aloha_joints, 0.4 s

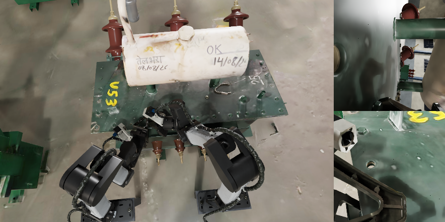R joints 25 106 45 22 -40 -23, 338 42 14, 27 83 -49, 93 -35 -7, 15. L joints -31 109 14 82 -8 -92, 334 55 20, 90 -38 -23, 21 -9 97, 77. Camera 58 -22 803, 38 -2 -92, -10 -100 -1
[-0.550, 1.899, 0.236, 1.430, -0.138, -1.606, 0.82, 0.429, 1.853, 0.783, 0.380, -0.693, -0.408, 0.16]

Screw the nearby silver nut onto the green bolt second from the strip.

[-0.541, 1.893, 0.230, 1.441, -0.132, -1.603, 0.82, 0.557, 1.762, 0.660, 0.538, -0.302, -0.107, 0.00]
